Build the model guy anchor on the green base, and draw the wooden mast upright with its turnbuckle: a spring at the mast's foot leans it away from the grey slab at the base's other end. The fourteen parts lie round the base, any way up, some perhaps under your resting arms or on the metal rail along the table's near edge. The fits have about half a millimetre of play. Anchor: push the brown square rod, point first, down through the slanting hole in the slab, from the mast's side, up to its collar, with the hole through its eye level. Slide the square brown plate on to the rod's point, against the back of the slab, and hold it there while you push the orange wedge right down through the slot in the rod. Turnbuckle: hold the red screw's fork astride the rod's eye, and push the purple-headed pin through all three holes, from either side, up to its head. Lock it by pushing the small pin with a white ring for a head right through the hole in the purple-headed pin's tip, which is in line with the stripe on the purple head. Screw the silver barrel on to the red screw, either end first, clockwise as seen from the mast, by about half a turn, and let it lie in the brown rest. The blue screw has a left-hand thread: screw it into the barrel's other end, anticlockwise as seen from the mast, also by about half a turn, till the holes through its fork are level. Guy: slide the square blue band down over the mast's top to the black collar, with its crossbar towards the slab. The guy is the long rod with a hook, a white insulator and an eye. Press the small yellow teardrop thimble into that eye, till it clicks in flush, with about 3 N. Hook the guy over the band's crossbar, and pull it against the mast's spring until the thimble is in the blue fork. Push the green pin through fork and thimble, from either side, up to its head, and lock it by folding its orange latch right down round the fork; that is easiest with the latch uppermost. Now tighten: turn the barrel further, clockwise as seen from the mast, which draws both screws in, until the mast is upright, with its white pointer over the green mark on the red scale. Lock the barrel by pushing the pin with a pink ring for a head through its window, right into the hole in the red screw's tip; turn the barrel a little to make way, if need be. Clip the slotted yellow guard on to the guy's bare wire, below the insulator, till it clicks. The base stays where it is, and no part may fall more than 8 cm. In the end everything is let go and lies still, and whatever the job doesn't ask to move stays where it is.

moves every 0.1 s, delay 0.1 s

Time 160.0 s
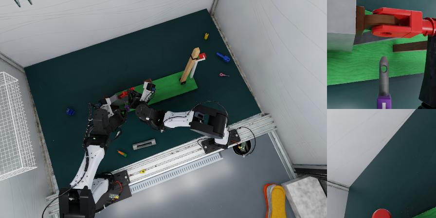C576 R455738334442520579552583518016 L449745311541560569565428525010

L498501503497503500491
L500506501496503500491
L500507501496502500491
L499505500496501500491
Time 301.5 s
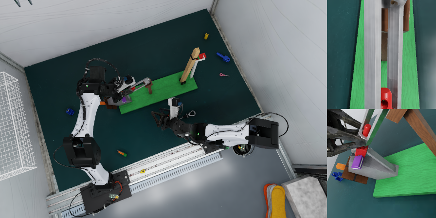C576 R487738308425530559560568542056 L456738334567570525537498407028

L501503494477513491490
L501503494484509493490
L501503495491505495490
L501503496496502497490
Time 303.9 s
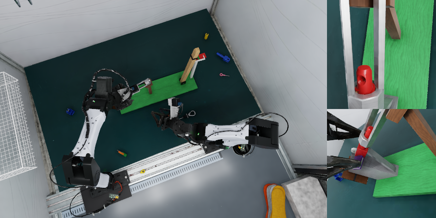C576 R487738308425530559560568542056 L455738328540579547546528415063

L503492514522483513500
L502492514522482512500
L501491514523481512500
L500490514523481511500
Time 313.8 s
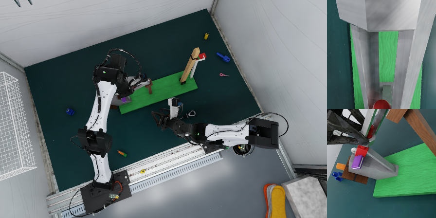C576 R487738308425530559560569542056 L458739335524596513533505406028

L498503495497500499490
L498503495497499499490
L499503495497499499490
L499503495497499499490
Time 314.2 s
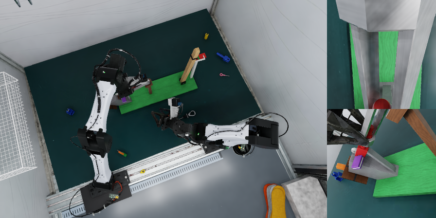C576 R487738308425530559560569542056 L458739335524596513533504406028

L499503495497499499490
L499503495
L499503495
L499503495
L499503495
L499503495
L499503495
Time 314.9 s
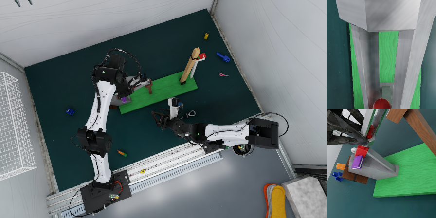C576 R487738308425530559560569542056 L458738335525596513533504406028

L499503496
L499503496
L499502497
L499502497
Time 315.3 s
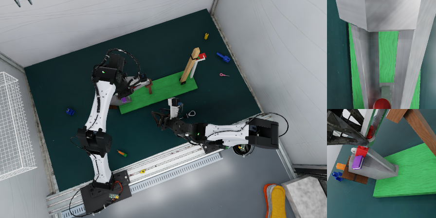C576 R487738308425530559560569542056 L458739334526596513534503406028

L499502497
L499502497
L499502497499500501537
L499502497499500501537
L499502498499500501529
hold
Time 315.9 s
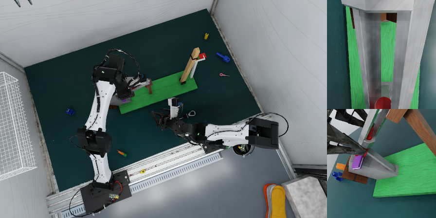C576 R487738308425530559560569542056 L457739334526596512534502406063

L502499498
L502499498
L502499498
L503494498507497503500
L504489497514493505500
L503484498521491505500
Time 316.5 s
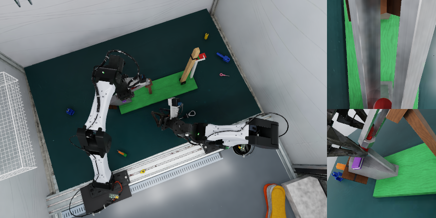C576 R487738308425530559560569542056 L456742333524596511536501407063

L504469505530490503500
L506470510534490502500
L506474515535489502500
L506477517535489502500
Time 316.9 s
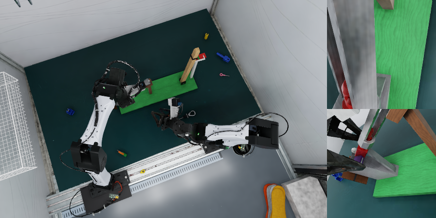C576 R487738308425530559560569542056 L455742328517594530543520412063

L507479518535489501500
L507479520536490501500
L507479520536490501500
L507479521533491500500
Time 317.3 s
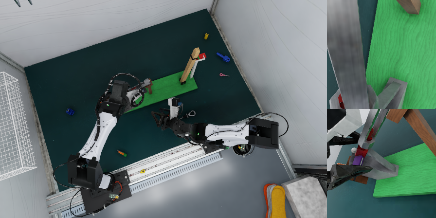C576 R487738308425530559560569542056 L455744328510583555549544424063

L507479521530492500500
L507477520524494499500
L507475517521496498500
L508474515519497497500
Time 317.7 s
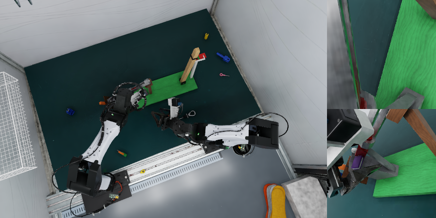C576 R487738308425530559560569542056 L455746330503572570551559437063

L508474512516497497500
L507474510514498497500
L507473509512498497500
L506475507510499497500
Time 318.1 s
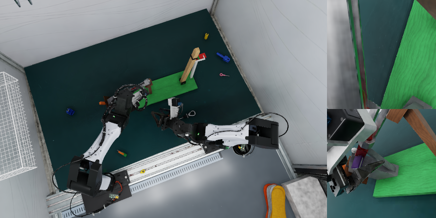C576 R487738308425530559560569542056 L456746332502567575552563442063

L506476506509499498500
L506477505509499498500
L506477505509499498500
L506477505509499497500
L507477505509499497500
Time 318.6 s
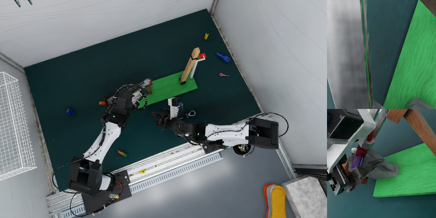C576 R487738308425530559560569542056 L455745332502566575552564443063

L507478505508499497500
L507478504508499498500
L507478504508500498500
L507478504508500498500
L507478504508500498500
L507478504508500498500
L507478504508500498500
L507478504508500498500
L507478504508500498500
L505480504507499498500
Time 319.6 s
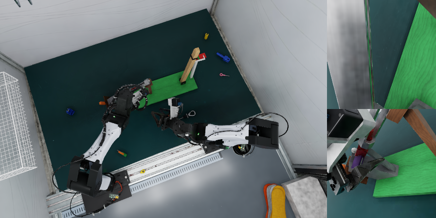C576 R487738308425530559560569542056 L456744333502565576552565444063

L503484504506499498500
L500491503504499498500
L500496502
L500497501
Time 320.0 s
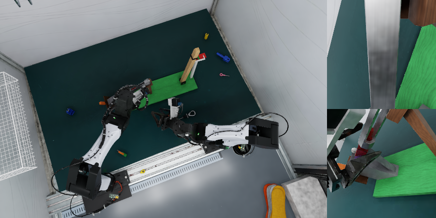C576 R487738308425530559560569542056 L457740333503560580553567447063

hold
hold
hold
L500499500500499499460
L499499500500499500460
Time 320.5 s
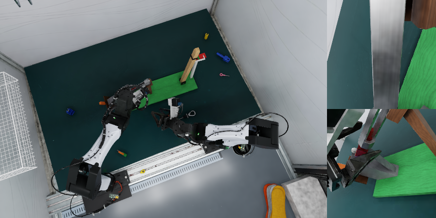C576 R487738308425530559560569542056 L457740334503560580553567448053

L499499500500500500460
L500499500500500500472
L500499500500500500473
L500499500500500500473
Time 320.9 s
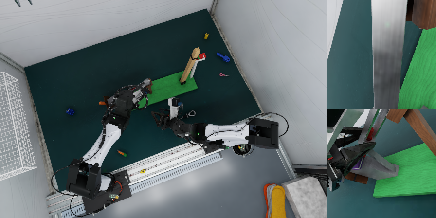C576 R487738308425530559560569542056 L457740334503560580553567448028

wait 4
L498500500493503498490
L497500500487506495490
L500501499481510493490
L502504498477512492490
R494488507504501498493 L503506497478512494490
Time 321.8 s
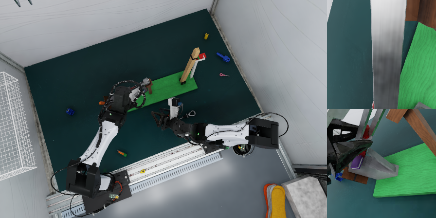C576 R487738308425530559560569542056 L457739334510568573554558439028

R489476514507501496493 L503506496480512495490
R484465521509502495500 L502506497483511495490
R487473519508501494500 L502505497487509497490
R490481519508501491500 L502504497487508496490
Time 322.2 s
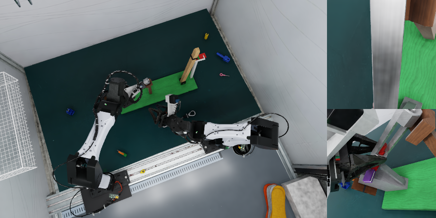C576 R483728311425525561559567545050 L457739334520579559551543425028

R492485521508501488500 L501504497486508496490
R490478525509502488500 L501504498484509495490
R492481520507501490500 L501504497487508496490
R494481520507501490500 L501503496487508495490
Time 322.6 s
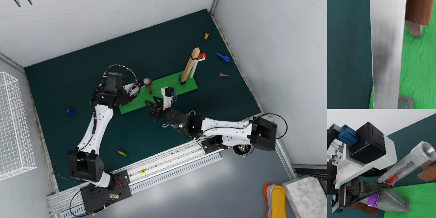C576 R480719318428524565564560548050 L457739334526584547548532418028

R496483523507501488500 L501503497487508495490
R496478529508502487500 L501503496484509494490
R496483523507501489500 L501503496487508495490
R498484523506501488500 L502503496487508495490
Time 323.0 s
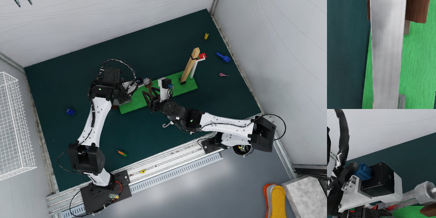C576 R479710326432523570569552550050 L457739334531588536544520412028

R500486526506501487500 L501503496487508495490
R501481532506502486500 L501503497485509493490
R501485525505501489500 L501503497488507494490
R503487525504501488500 L501502496488507494490
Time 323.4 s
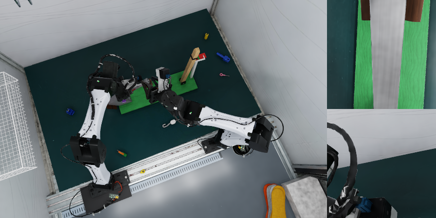C576 R479702334436523574574543551050 L457739334536590523539507408028

R506490528504502486500 L501502496487508494490
R508486535504503485500 L501502496485508493490
R506489527504502488500 L500501496488507493490
R508492526503501487500 L501501496492504495490
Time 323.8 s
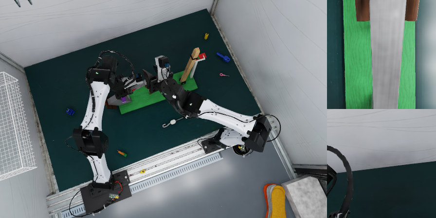C576 R481695344442524577580533550050 L457740334540591510533495406028

R511494529502501486500 L500501497495502496490
R514491537502503485500 L501501497496501496490
R511493528502502488500 L501501498497501496490
R512497526501501487500 L501501498497501496490
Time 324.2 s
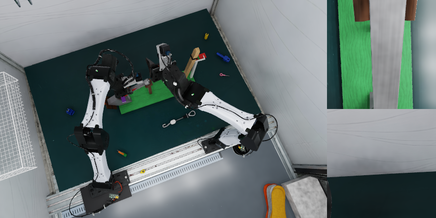C576 R485689354448526581585524547050 L457740334541591507531493405028

R515501529500502485500 L500501498497501496490
R520499537500503484500 L500501498497501496490
R516501529499502487500 L500501498497501496490
R517505526498502487500 L501501498497501496490
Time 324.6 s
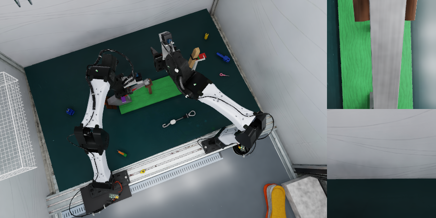C576 R491686364455530584589513544050 L457740334541591507531493405028

R519507527497501486500 L501501498497501496490
R524507534497503485500 L501501498497501496490
R520508528497502487500 L501501498497501496490
R521511525496501487500 L500501498497501497490
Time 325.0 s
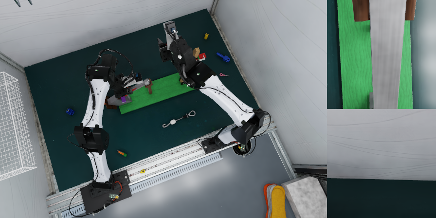C576 R498685373462535586592503539050 L457740334542591507531493405028

R523514525495501486500 L500501498497500497490
R528514531495502485500 L501501498497500497490
R523513525495502488500 L501501498497500497490
R522517522494501488500 L501501498497500497490
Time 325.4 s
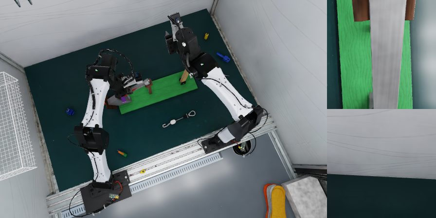C576 R507686382470541586593493536050 L457740334542591506531492405028

R524520522493501487500 L501501498497500497490
R530521526492501486500 L501501498497500497490
R525518522493501489500 L501501498497500497490
R525522519492501489500 L501501498498500497490
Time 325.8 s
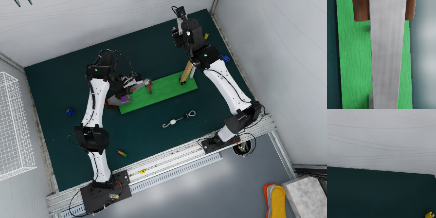C576 R515689389478548585593484533050 L457740334542590506531492405028

R526524517491500488500 L501501498
R530527521491500487500 L501502498
R526523517492501490500 L501502498
R526527515491500490500 L501502498
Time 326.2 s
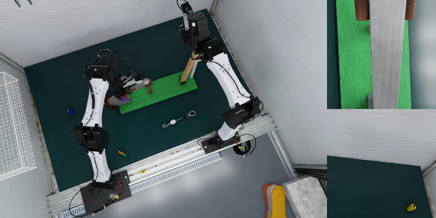C576 R524694395486555583592476531050 L457740334544590505531491405028

R527528514490500489500 L501502499
R531529516489500488500 L501502499
R527526514490500491500 L501502499
R527529510489499491500 L501502498
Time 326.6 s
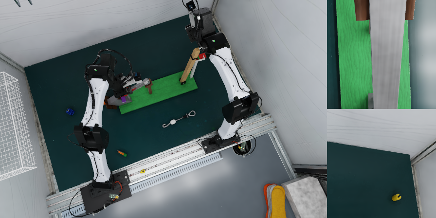C576 R533701400493562578590469532050 L457739334544590505531491405028

R527532508488499490500 L501502499
R531534510487499489500 L501502499
R525530509489499491500 L501502499
R526533506488499491500 L501502499
